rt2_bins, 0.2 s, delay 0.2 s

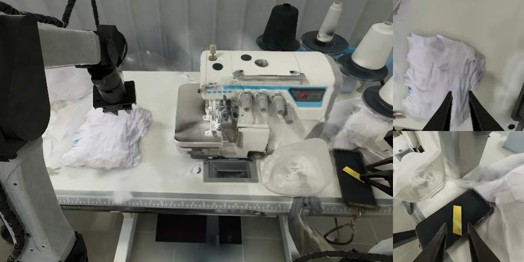R 259 -381 42, 50 58 -64, 74 -67 -3, 36. L 417 232 78, 29 6 -95, 21 -98 0, 30. Camera -79 4 560, 66 3 -75, 4 -100 -1

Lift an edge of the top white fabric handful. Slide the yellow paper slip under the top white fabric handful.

0 128 128 126 128 128 128 158 128 128 123 128 128 128 174
